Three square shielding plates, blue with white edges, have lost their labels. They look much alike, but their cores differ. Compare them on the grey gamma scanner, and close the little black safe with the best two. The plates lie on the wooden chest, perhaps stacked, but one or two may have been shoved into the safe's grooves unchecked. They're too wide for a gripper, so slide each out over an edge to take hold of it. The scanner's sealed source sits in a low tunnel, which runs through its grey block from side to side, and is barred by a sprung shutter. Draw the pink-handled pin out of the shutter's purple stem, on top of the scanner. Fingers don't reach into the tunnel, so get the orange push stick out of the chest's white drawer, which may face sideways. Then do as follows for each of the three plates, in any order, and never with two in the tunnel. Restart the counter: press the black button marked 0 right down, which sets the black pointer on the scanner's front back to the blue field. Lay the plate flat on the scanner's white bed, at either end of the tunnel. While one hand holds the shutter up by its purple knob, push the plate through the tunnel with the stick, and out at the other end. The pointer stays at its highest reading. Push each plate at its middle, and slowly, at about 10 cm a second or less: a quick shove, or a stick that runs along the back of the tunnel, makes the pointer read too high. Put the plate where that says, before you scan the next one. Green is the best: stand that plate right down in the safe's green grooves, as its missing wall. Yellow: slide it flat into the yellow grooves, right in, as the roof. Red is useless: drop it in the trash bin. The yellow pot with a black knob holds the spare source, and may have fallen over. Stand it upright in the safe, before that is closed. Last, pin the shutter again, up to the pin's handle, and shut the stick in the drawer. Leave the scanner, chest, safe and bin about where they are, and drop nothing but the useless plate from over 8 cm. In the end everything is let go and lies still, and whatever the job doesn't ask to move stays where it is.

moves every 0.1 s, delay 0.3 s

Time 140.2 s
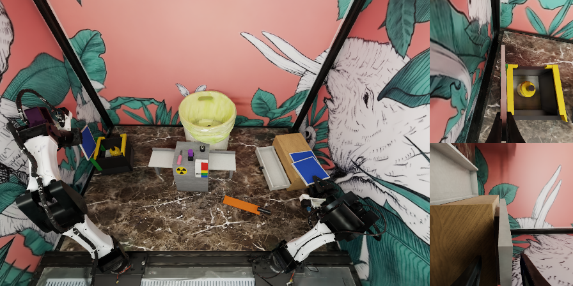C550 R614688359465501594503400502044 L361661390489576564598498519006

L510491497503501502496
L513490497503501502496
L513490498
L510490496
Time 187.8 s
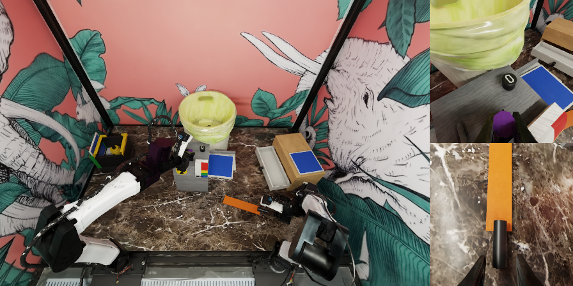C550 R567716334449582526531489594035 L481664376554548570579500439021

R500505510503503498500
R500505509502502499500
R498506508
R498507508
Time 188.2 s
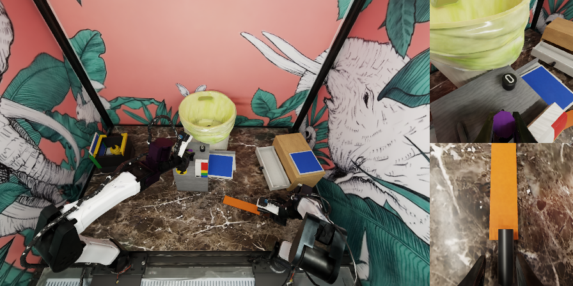C550 R564719334450582528532488594035 L481664376554548570579500439021

R497509507
R499506506
R500504506
R502502507
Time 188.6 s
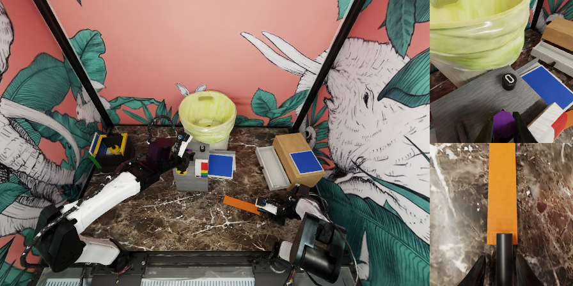C550 R563721335450582528532488594035 L481664376554548570579500439021

R502501506
R502501505
R501501504
R501501504
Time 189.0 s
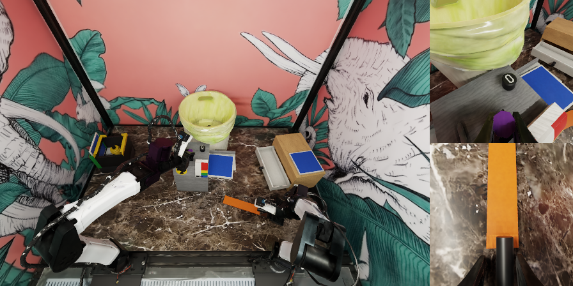C550 R563721335450582528532487594035 L481664376554548570579500439021

R501501503
R501501502
hold
hold
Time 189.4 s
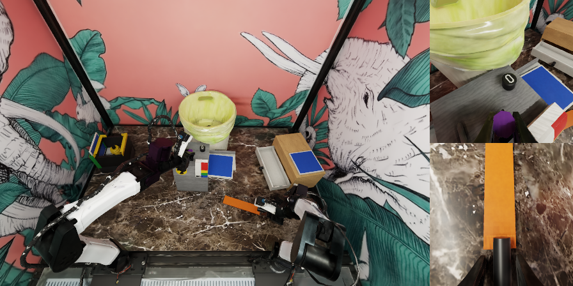C550 R563722336451582529533487593035 L481664376554548570579500439021

hold
hold
R500500499499500500466
R500500499499500500466
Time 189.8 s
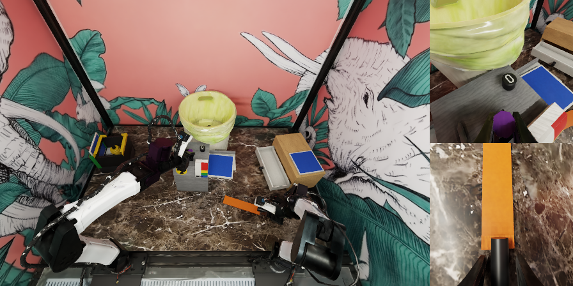C550 R563722336451582530533486593035 L481664376554548570579500439021

R501500499499500500483
R501500500500500500483
R500500500500500500483
R500500499
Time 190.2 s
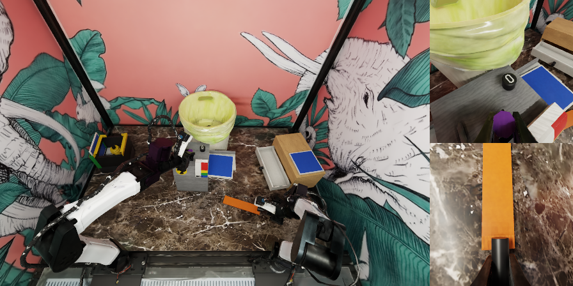C550 R563722336451582529533487593018 L481664376554548570579500439021

hold
R498500493496500501490
R495499488493500502490
R495486487494499502490
R496473488495498502490
R499459490498496500490
R502452492500494500490
R507448490499492500490
R512446487498491500490
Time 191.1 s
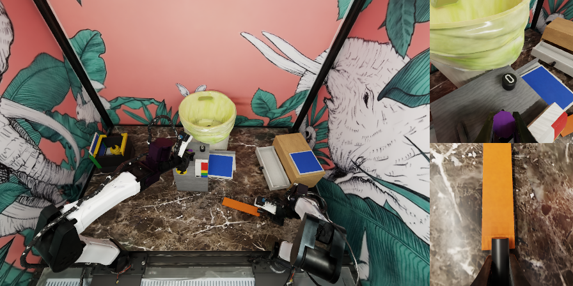C550 R562716334449582525532491594018 L481664376554548570579500439021

R519442490499492499490
R522441493500492499490
R523447500499493499490
R522454507500493499490
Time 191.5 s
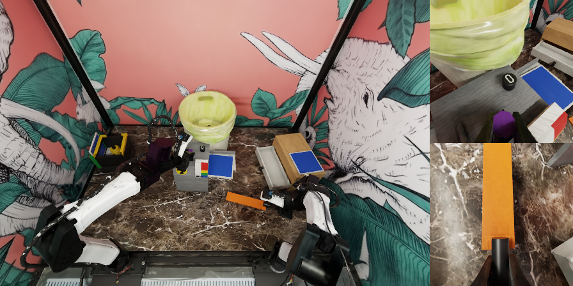C550 R568698335450583526527487595018 L481664376554548570579500439021

R517466516500494499490
R514475522501495499490
R509484520500496499490
R506490526501497499490
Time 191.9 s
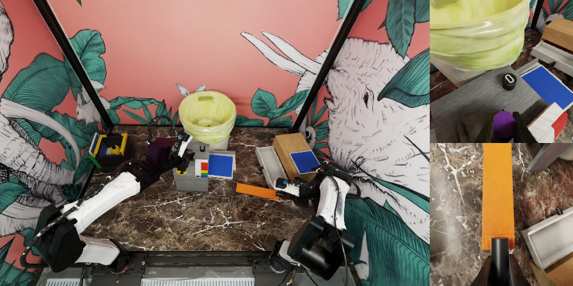C550 R577682341452584526522483596018 L481664376554548570579500439021

R502494532501496499490
R502496535501497499490
R503499540502498499490
R504500543502498499490
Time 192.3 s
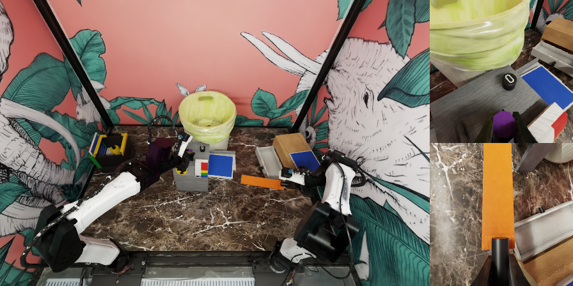C550 R580679351451584524517482597018 L481664376554548570579500439021

R504500542503498499490
R502500539502498499490
R500500532
R499499527501498499490
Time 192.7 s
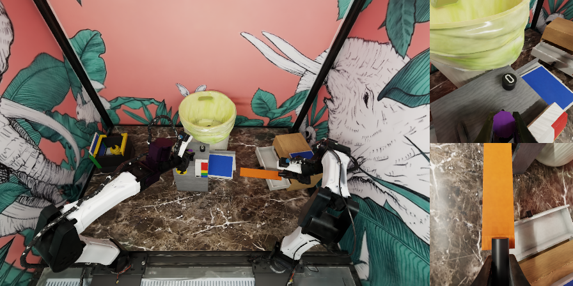C550 R581680363451584522514482597018 L481664376554548570579500439021

R499500522
R500499516
R497500510498498499490
R495500508498498499490
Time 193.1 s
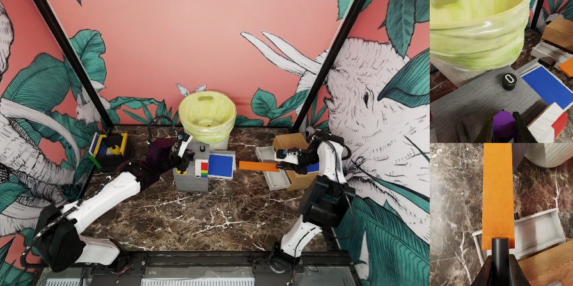C550 R580681372450584522511481598018 L481664376554548570579500439021

R493501506497497499490
R491502503496497499490
R492501503496497499490
R492501503496497499490
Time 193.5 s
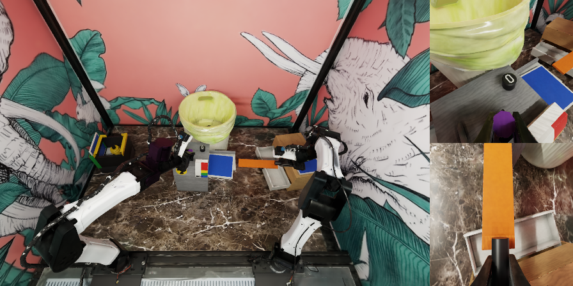C550 R579682375450585519508482598018 L481664376554548570579500439021

R495500501496498500490
R497500499497499500490
R499499498
R499498498
